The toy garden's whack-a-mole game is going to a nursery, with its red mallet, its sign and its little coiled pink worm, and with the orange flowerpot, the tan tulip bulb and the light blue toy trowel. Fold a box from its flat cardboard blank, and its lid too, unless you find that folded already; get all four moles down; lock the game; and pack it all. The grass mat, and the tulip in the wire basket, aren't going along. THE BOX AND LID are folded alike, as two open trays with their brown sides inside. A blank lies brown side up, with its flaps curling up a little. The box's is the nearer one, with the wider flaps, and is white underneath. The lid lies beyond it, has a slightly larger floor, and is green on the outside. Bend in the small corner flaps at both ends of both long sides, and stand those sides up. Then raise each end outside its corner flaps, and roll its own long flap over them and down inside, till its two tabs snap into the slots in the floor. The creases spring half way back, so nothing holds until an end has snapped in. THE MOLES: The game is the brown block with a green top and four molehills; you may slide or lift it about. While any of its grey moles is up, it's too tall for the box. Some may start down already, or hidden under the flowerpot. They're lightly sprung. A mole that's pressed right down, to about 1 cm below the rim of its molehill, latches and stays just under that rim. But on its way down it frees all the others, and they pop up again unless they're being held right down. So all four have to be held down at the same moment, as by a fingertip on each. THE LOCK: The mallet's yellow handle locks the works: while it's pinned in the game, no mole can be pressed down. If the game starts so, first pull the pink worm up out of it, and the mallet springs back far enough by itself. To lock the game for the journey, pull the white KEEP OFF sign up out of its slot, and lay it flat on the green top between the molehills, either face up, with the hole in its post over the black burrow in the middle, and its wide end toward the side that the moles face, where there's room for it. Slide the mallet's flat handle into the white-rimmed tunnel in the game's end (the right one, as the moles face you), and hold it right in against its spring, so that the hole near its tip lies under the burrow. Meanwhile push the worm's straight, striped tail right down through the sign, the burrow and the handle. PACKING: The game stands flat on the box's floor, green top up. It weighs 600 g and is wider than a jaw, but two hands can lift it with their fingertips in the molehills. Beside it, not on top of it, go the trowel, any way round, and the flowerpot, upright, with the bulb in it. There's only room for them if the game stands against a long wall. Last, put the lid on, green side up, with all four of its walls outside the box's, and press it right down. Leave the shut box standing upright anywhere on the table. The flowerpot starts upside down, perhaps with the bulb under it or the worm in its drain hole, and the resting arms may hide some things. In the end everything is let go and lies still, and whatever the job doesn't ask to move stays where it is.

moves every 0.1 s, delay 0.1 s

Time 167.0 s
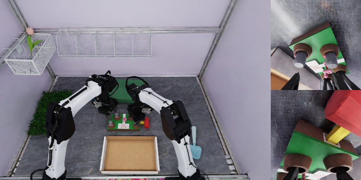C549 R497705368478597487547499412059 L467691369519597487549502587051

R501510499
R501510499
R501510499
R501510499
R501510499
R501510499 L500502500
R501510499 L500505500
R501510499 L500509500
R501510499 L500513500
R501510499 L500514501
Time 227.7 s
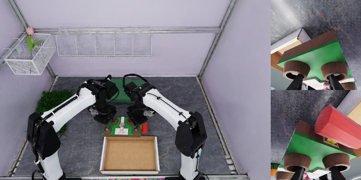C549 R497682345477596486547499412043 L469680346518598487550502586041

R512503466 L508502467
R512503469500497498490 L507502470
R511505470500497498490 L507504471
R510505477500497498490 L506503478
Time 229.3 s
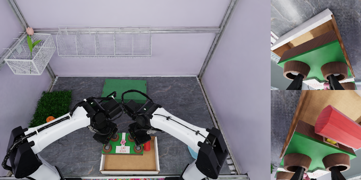C549 R499683326477596488548501412043 L471681326518598489550501587041

R507506494499497498490 L502504496
R507506494498497498490 L502504496
R507506494498497498490 L502504496
R507506494498497498490 L502504495
R507506494498497498490 L502504495
R511509491498497498490 L506508493
R516513489498497498490 L510511491
R515521489498497498490 L510519491
R513527491498497497490 L507525494
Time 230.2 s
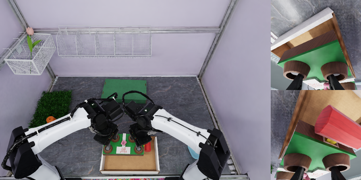C549 R501685324476596489548501412043 L472683325518598489550500587041

R510531495498497497490 L504530496
R508533496498497498490 L504532497498501498490
R508534496498497497490 L503533497
R508534497498497497490 L503533497498501499490
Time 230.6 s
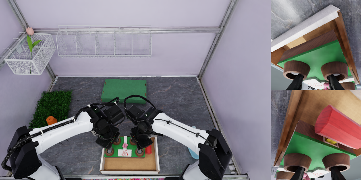C549 R501692324476597489548502412043 L473690325519598490550499587041

R508527497497498497490 L502526497497501499490
R507521499497498497490 L502520500497502499490
R508517501497498497490 L502516502497502499490
R508517503497498497490 L502516504497502499490
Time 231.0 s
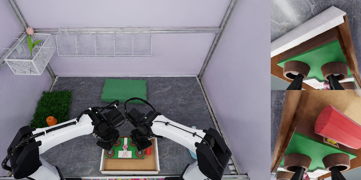C549 R501696325476596490549503413043 L472694325519598491549499587041

R509518504496498497490 L503517506496502499490
R509518504496498496490 L503517506496503499490
R509517504496499496490 L503516506496503499490
R509517501496499496490 L503516503496503499490
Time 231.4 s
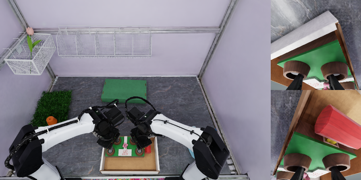C549 R501698328476596490549504413043 L472696328519598491549498587041

R509518499496499496490 L503517500496503499490
R509518497496498496490 L503517499496503499490
R509520496496498496490 L503519498496502499490
R509522496496498496490 L503521498496502499490
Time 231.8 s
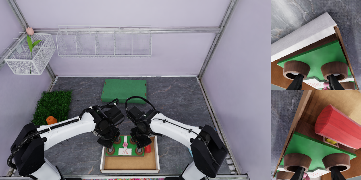C549 R501699329476596490549504413043 L472697329519598491549498587041

R509522495496499497490 L503522497496503499490
R509520495496499497490 L504519497496503499490
R509518495496499496490 L503517497496503499490
R509516495495499496490 L503515496496502499490
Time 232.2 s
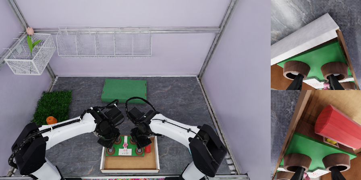C549 R501700329475596491549504413043 L473698329519598492549498587041

R509515494495498496490 L503515496496502499490
R509515494495498496490 L503515496496502499490
R509515494495499496490 L503514496496503499490
R509515494495499496490 L503514496496503499490
R509514494496499497490 L503513496496503500490
R509513494496498497490 L502512496496502500490
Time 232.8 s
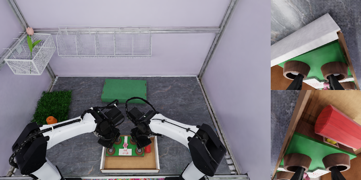C549 R501701329476597490549503413043 L473699329519598491549498587041

R509513494496498497490 L502511496496502500490
R508512494496498497490 L501511496496502500490
R508512494496498497490 L501511496496502500490
R508514493496498497490 L501513495497502500490
R508516493496498497490 L501515495497502500490
R508518493496498497490 L501517495497502501490
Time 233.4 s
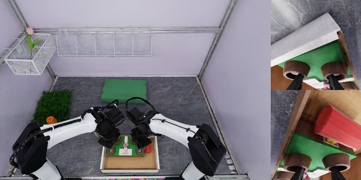C549 R502701329476597490549503413043 L473700330520598491549498587041

R507519492496498497490 L501517494496502501490
R507517492496498497490 L500515494496502501490
R507516492496498497490 L500514494496501501490
R507515492496498497490 L500513494496501501490
